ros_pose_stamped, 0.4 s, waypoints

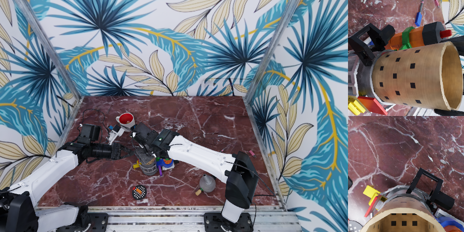R 246 44 186, 36 32 -87, 68 -74 1, 65. L 241 116 173, 14 -86 -49, -29 -51 81, 23. Camera -109 -65 883, 62 -1 -78, 0 -100 1
right_pose: {position: {x: 0.2463, y: 0.0437, z: 0.1865}, orientation: {x: -0.902, y: -0.352, z: -0.235, w: 0.088}}
right_gripper: {position: 0.0651}
left_pose: {position: {x: 0.2414, y: 0.1160, z: 0.1729}, orientation: {x: 0.857, y: -0.094, z: 0.137, w: 0.488}}
left_gripper: {position: 0.0230}

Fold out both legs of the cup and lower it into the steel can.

right_pose: {position: {x: 0.2466, y: 0.0438, z: 0.1808}, orientation: {x: -0.902, y: -0.349, z: -0.238, w: 0.091}}
right_gripper: {position: 0.0514}
left_pose: {position: {x: 0.2411, y: 0.1156, z: 0.1729}, orientation: {x: 0.857, y: -0.093, z: 0.133, w: 0.489}}
left_gripper: {position: 0.0237}
